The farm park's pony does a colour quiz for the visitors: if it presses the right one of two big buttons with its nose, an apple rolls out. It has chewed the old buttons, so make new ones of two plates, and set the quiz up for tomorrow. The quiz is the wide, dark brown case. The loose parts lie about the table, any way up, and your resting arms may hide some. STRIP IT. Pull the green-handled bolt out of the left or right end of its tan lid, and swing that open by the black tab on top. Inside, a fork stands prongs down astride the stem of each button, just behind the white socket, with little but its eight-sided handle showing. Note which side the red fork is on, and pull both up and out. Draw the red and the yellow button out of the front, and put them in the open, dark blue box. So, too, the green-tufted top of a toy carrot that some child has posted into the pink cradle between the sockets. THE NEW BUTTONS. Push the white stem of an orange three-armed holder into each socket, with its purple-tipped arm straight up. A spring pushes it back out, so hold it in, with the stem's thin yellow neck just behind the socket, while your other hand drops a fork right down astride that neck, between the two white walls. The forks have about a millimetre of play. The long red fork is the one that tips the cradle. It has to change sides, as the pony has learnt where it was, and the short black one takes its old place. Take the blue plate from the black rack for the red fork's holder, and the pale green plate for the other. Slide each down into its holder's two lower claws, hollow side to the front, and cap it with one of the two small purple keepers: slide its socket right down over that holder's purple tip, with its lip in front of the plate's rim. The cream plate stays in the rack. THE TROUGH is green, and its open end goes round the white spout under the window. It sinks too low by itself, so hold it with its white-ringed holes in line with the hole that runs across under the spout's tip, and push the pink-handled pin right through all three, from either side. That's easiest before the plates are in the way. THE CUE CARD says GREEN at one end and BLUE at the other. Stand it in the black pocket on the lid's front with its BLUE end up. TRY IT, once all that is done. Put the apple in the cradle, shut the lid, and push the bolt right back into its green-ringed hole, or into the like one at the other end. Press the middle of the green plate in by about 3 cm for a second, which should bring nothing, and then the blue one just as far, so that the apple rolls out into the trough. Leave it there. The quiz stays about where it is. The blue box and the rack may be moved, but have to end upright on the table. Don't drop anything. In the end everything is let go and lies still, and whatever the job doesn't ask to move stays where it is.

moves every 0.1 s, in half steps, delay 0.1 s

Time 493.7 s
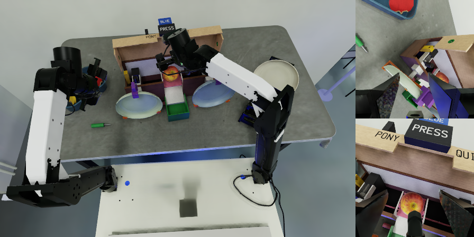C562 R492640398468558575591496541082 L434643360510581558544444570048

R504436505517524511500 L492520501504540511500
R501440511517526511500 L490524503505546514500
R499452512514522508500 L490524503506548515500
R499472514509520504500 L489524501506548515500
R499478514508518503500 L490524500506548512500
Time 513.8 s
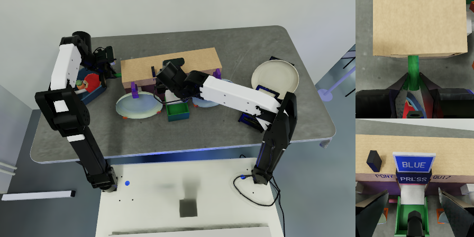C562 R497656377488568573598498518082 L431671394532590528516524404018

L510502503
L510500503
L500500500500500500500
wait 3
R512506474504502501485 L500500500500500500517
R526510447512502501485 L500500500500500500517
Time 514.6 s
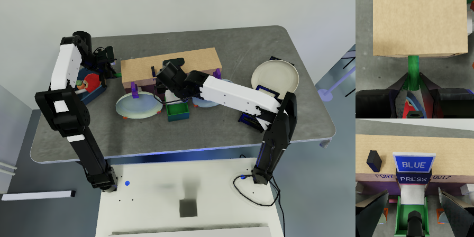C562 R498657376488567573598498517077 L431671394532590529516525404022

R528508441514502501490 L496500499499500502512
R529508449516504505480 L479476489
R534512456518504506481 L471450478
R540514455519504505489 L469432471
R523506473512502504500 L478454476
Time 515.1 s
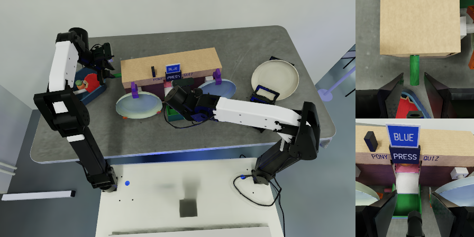C562 R506660362488558581599497517050 L429663392532590529517525405034

R531510483514502505476 L505460471499494494500
R545520487519500505476 L527454465501488488500
R556526483522500504486 L538438461503484482500
R532510492516500505500 L525458474503488487500
R532510504515498504479 L527468475500488487493
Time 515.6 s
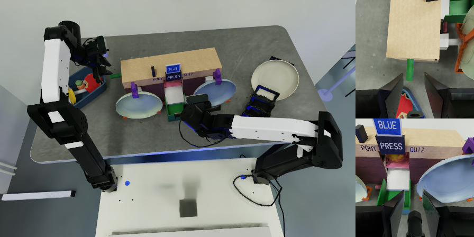C562 R516664358487547587599498516027 L433652386537586534525526407034

R543520513518498503479 L536464472499484489493
R556526515520498503489 L548446466504482485495
R534512511515498504500 L533462477503488490500
R523506515513498503496 L531470479500488490495
R525514519513498503500 L541470473499484489495
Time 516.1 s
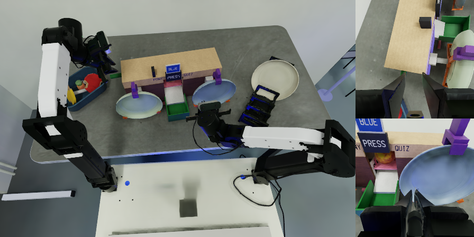C562 R525668360485536592599499516000 L442644380541583537536523410026

R536520522513498503500 L554458466503482487500
R519508515510496503500 L531468479503486492500
R515504514510496503500 L533482480500484493495
R519510515510496503500 L543490473499480492495
R525514517510498503500 L558480467501478488500
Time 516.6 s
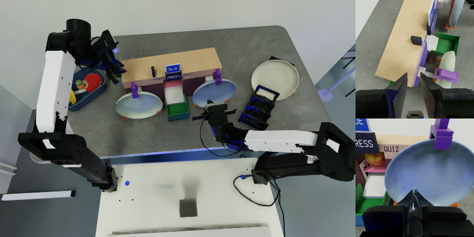C562 R533672364486528595599498515000 L455638372545579541547519413019

R511506511508496503500 L533482483503482492500
R508504509507496500500 L531496483503482492495
R511506511507496500500 L541510476502478491495
R516510512509496502500 L557506468504476488500
R508504509506496502500 L533498487506480492500
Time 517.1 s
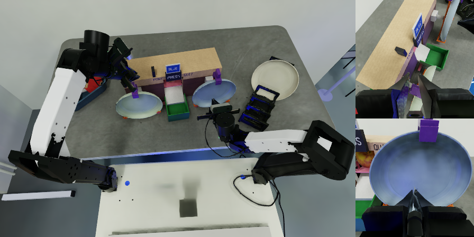C562 R537675367486523596599499515000 L468639364546576546558514420014

R504500505506496502500 L525506487507478490500
R505502506504496501500 L533518477508474486500
R510506507506496499500 L544518468508474483500
R506504505 L535522471511470479494
R505502504 L527530471511468476494
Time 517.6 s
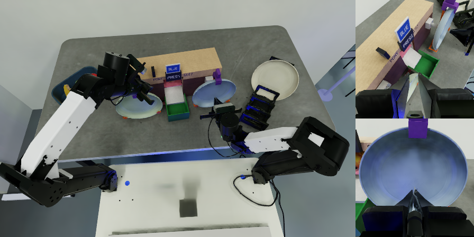C562 R539676369485519597599499516000 L479645356547570554569508429011

R502502501503498500500 L516520479510472480500
L501524486513470480493
L489538481514464478494
L486528489513470483500
L478526503517468485500
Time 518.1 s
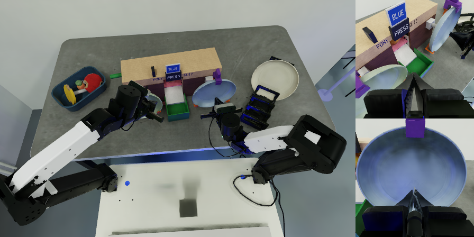C562 R540676369485518597599499516000 L481657348545561566582501443000

L467536510520464487500
L470530510516470492500
L468522516520468493500
L464528518526462492500
L455534519529456495500
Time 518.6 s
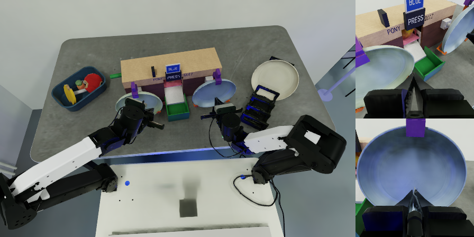C562 R540676369484518597599499516000 L476668349532551580592502461000

L456524522530456493500
L456512522532456492500
L458506518532458492500
L469494514523470493500
L470490513520472493500
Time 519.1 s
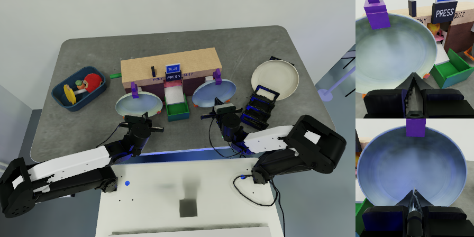C562 R540676369484518597599499517000 L468676352510535593599505487000

L471492511520470493500
L470498510519470495500
L476490509515478497500
L478488509512480497500
L478492509512480497500
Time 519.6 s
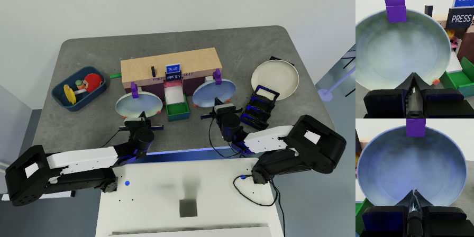C562 R540676369484518597599499517000 L465677354498526597600503502000

L476496509514478498500
L476494509514476498500
L477492507514478498500
L482490504510484497500
L486488502507490498500
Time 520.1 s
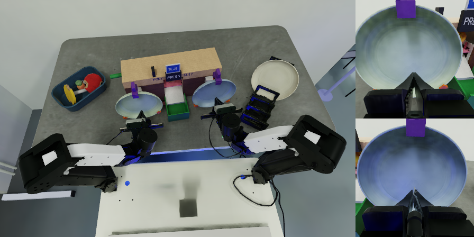C562 R540676369484518597599499517000 L462678356487520597599502512000

L487490500504492501500
L489490501504492501500
L487492500503492500500
L489490501504492498500
L492494501
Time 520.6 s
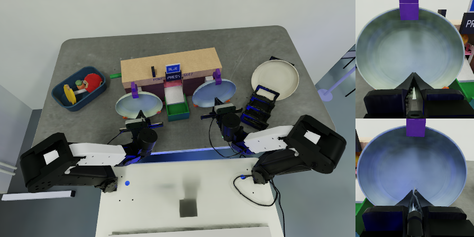C562 R540676369484518597599499517000 L461677356485519597599502515000

L494496501
L497498500
hold
hold
hold
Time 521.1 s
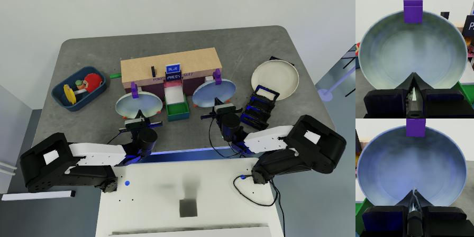C562 R540676369484518597599499517000 L461677356484518597599502516000

L495498524
L490498546502502501500
L500498536
L504496534500508500500
L500496536
L501500528
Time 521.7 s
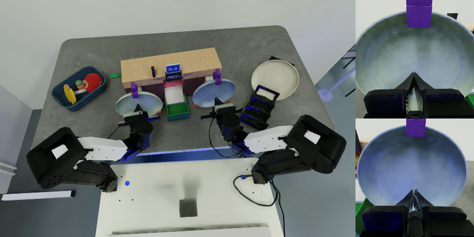C562 R540676369484518597599499517000 L458676365483518597598500517000

L505500524
L503500525
L503502525
L505502516
L505500516
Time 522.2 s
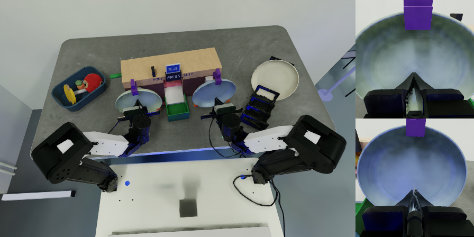C562 R540676369484518597599499517000 L457676369483518597599501517000

L505500516
L504500518
L503500520
L504500518
L503500512
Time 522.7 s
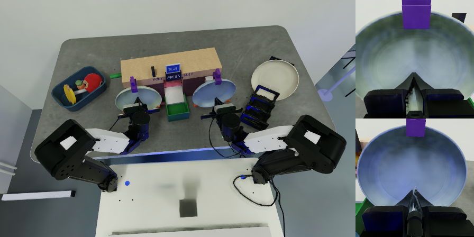C562 R540676369484518597599499517000 L457676372484518597599501517000

L505500506
L505500504
L505500504
L505500504
L505500504
L505500504
L505500504
L505500504
L505500504
L505500504
L505500504
L505500504
L505500504
L505500504
L505500504
L505500504
L505500504
L508500486
L510502470
L511502453
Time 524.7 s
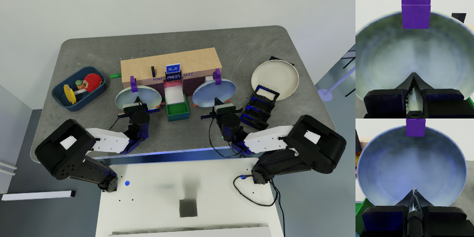C562 R540676369484518597599499517000 L458676370485518597599502515000

L509502452
L506502466
L503504472
L505506471
L503506470
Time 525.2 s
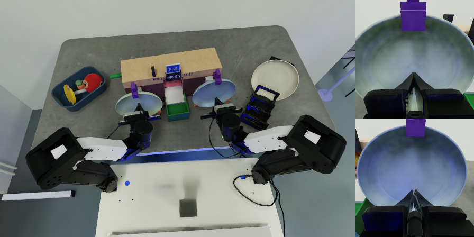C562 R540676369484518597599499517000 L460676362485517597599501515000

L502506474
L501506478
L502506481
L501504483
L501504483
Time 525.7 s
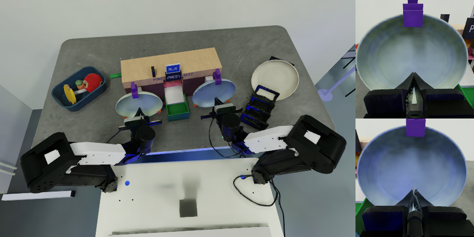C562 R540676369484518597599499517000 L461676357485517597599501515000

L501506483
L500506490
L499506494
L500504497
hold
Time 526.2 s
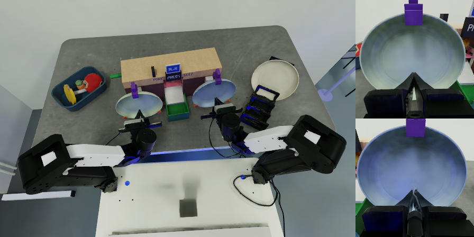C562 R540676369484518597599499517000 L461676356485518597599501515000

L500504497
hold
hold
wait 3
R495500519
R491500538500498500500
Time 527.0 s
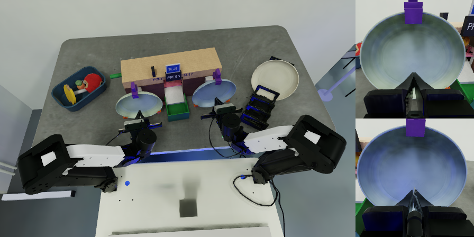C562 R539676370484519597599498516000 L461677355485518597599502515000

R489498547
R488496546
R491498528
R493498522
R495498524
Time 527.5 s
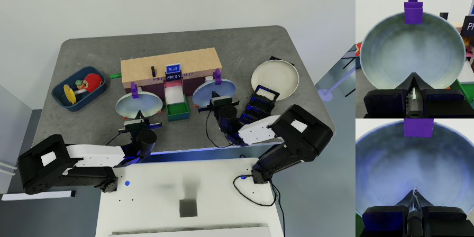C562 R537677378483519597598499517000 L461677355485518597599502515000

R497496518
R497494520
R497492523
R496494525
R498492519
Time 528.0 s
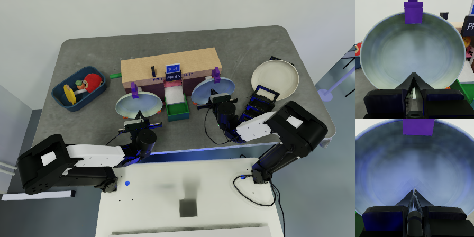C562 R537677382483520597598498518000 L461677355485518597599502515000

R497492518
R498492519
R497492523
R497492520
R498490516
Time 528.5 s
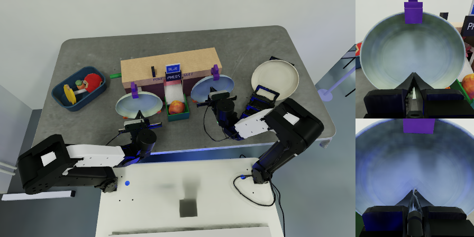C562 R536677385483520597598498518000 L461677355485518597599502515000

R500490510
R498492509
R500492507
R500490507
R500490507
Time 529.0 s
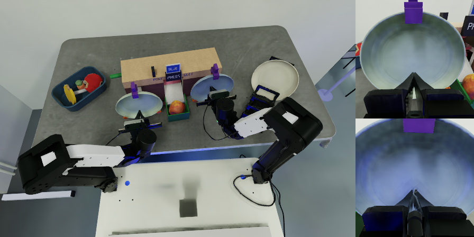C562 R536677385483520597598498518000 L461677355485518597599502515000

R500492507
R500492507
R500490507
R500490507
R500492507
R500492507
R500490507
R500490507
R500492507
R500492507
R500490507
R500490507
R503492490
R505492474
R509492459
R511490456
R509490472
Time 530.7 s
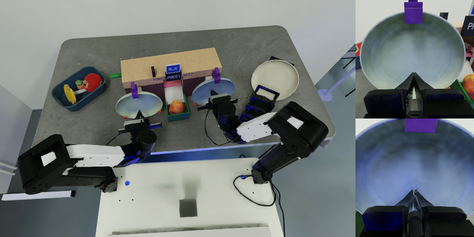C562 R537677378482519596598498519000 L461677355485518597599502515000

R508494476
R508498473
R508498473
R509500479
R508502483
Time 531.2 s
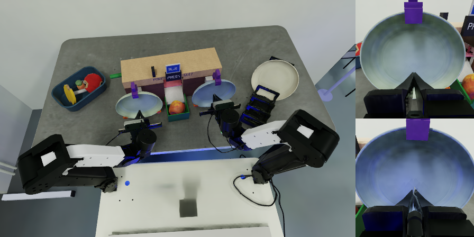C562 R538676372482518597598498518000 L461677355485518597599502515000

R507502485
R505502484
R505502484
R505502486
R505502494
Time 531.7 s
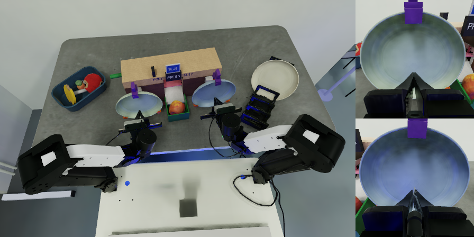C562 R539676369482518597598498518000 L461677355485518597599502515000

R504502498
hold
hold
R505480494499502502520 L502478494500500500520
R505458486499500502520 L503456487500500500520
R506446482500500500535 L502446481500498500535
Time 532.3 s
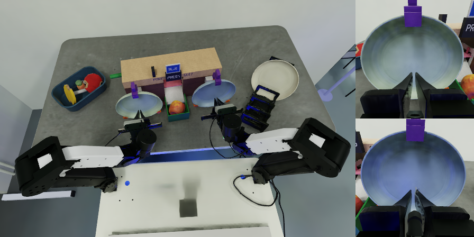C562 R540671367482517597598500518017 L461672354486517597599500514018

R505452481497500498523 L499450479498498503522
R504476488496502495513 L497472488498498503512
R502496497 L496490495
R500504500
R500498500
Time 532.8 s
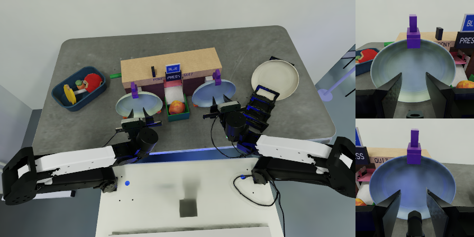C562 R540666365483519597598498518039 L461667351485518597599502515039

R500496500 L499496502
R499496502 L499496502
L499496502
hold
hold
hold
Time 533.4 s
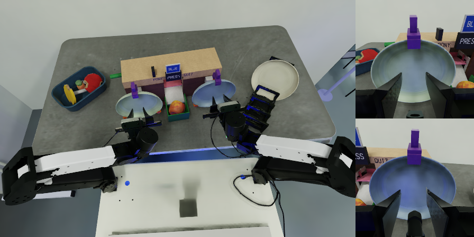C562 R540666365483518597598498517039 L461666352485518597599501515039

hold
hold
hold
hold
hold
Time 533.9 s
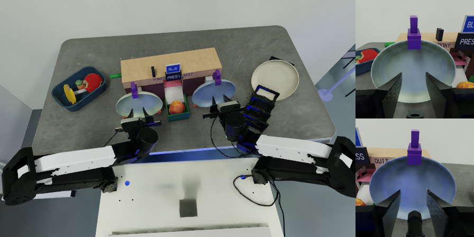C562 R540666365483518597598498517039 L461666352485518597599501515039

hold
hold
hold
hold
hold
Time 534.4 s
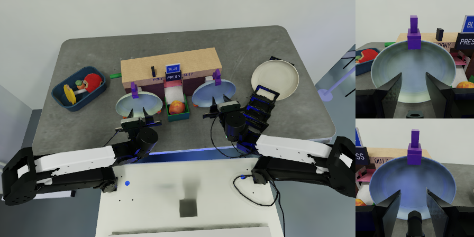C562 R540666365483518597598498517039 L461666352485518597599501515039

done
